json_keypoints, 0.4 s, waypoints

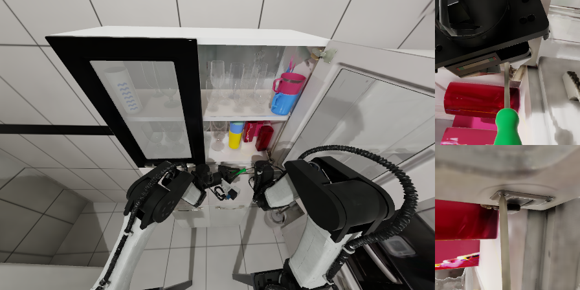R 415 -296 47, 83 -43 -36, -43 -7 -90, 21. L 385 -162 45, 26 -97 -3, -15 0 -99, 19. Camera 54 -21 582, 69 -9 -72, -11 -99 2
{"right": {"points": [315.1, -245.0, 90.3, 423.5, -294.7, 65.8, 405.9, -297.8, 28.7]}, "left": {"points": [353.7, -45.8, 49.5, 381.9, -161.7, 26.2, 387.6, -161.6, 64.7]}}

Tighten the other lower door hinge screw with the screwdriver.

{"right": {"points": [315.1, -245.0, 90.3, 423.6, -294.7, 66.0, 405.8, -297.8, 28.5]}, "left": {"points": [356.4, -49.4, 53.4, 386.8, -165.3, 40.9, 378.9, -167.6, 59.1]}}
